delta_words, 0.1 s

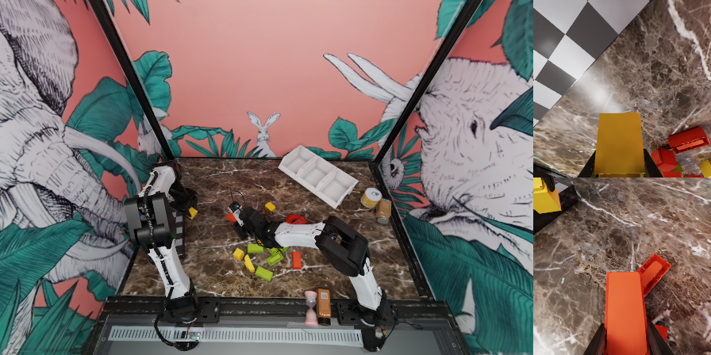R -110 821 430, -58 60 55, 68 -1 73, 31. L -301 797 461, 20 98 -10, 50 -1 87, 31. Camera 894, 1 77 63, 100 -1 0

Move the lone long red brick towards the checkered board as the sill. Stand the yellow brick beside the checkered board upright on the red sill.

R left 38 down 9 near 15 ccw 6 close 31 L close 31
